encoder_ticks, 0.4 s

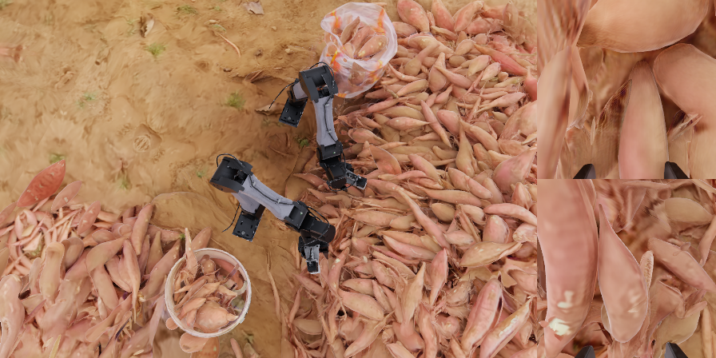R joints -7 68 37 -24 18 57, 290 -332 247, 50 -36 -78, -84 -42 -34, 47. L joints -52 109 58 -14 -26 -38, 308 -14 159, 58 -1 -82, -12 -99 -7, 46. Camera 184 -555 1723, -11 28 -96, 93 36 0
1968,2824,2473,1779,2254,2695,47,1457,3289,2705,1888,1749,1611,46

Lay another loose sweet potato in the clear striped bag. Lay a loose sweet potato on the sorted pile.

1937,2907,2440,1926,2229,2663,48,1481,3353,2719,1984,1768,1642,45
